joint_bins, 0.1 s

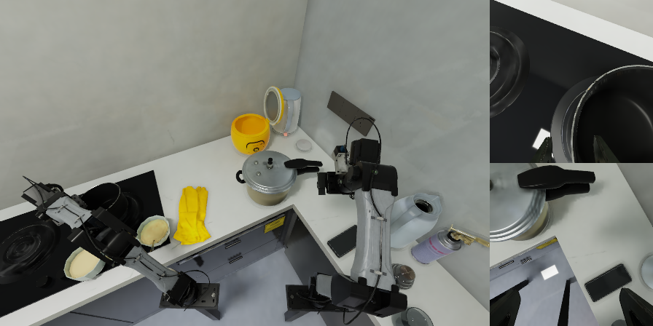R joints -12 76 99 -83 -7 -11, 275 -267 318, 51 1 -86, 1 -100 -1, 92. L joints 64 119 106 -39 8 10, 257 714 163, 39 49 -78, 78 -62 0, 38. Camera -128 5 893, 66 3 -75, 2 -100 -2

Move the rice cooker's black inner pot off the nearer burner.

128 128 128 128 128 128 255 128 130 126 131 128 128 104
